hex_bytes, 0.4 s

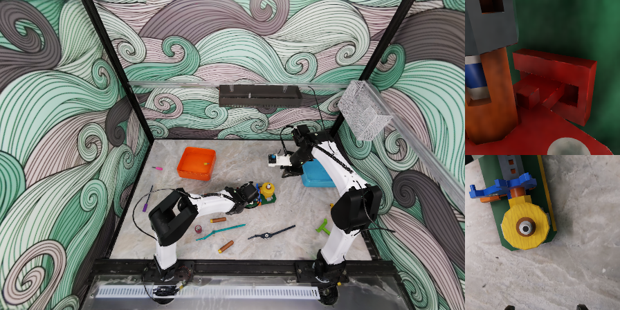R 230 689 488, -32 94 11, 2 -10 99, 41. L -7 837 428, -15 81 56, 11 58 -81, 62. Camera 887, 0 76 65, 100 -1 0

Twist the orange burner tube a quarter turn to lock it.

8008008008008008008ED7FC80980187080A813564
